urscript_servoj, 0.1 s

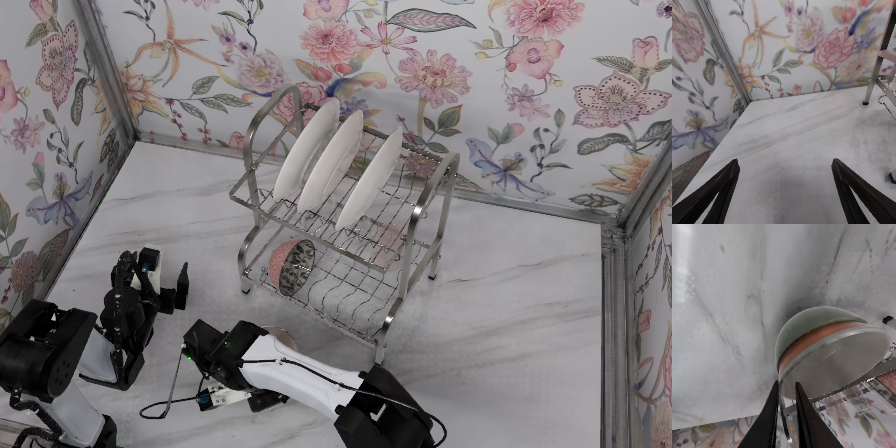R joints 70 116 96 -68 23 -53, 195 42 97, 37 -12 -92, 79 56 25, 17. L joints -2 91 11 71 -8 9, 363 323 112, 98 13 -16, 10 -98 -18, 94. Camera -251 -175 1204, 58 14 -80, 24 -97 0
servoj([1.2252, 2.0230, 1.6674, -1.1877, 0.4053, -0.9328]) # right
rq_move(210) # right
servoj([-0.0281, 1.5901, 0.1912, 1.2320, -0.1363, 0.1572]) # left
rq_move(0) # left

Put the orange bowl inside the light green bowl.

servoj([1.1755, 1.9284, 1.6284, -1.1068, 0.3289, -0.8443]) # right
